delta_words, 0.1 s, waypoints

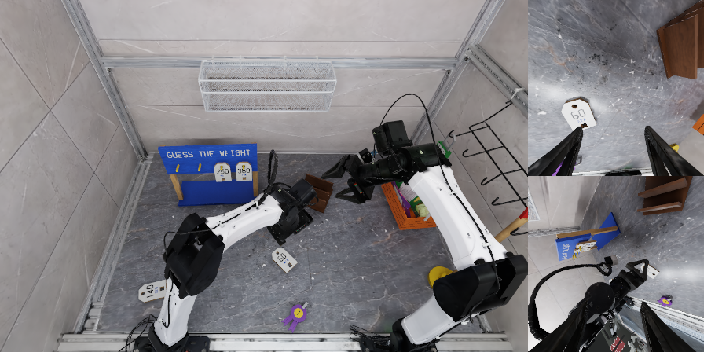R 191 593 466, -67 70 25, 60 70 -38, 64. L 96 793 439, 21 96 21, 81 -29 52, 77. Camera 891, 1 77 64, 100 -1 0

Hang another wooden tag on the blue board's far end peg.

R right 40 up 16 away 3 tipaway 8 cw 1 tipleft 4 open 1 L left 17 down 5 near 60 tipnear 16 ccw 8 tipleft 8 open 1
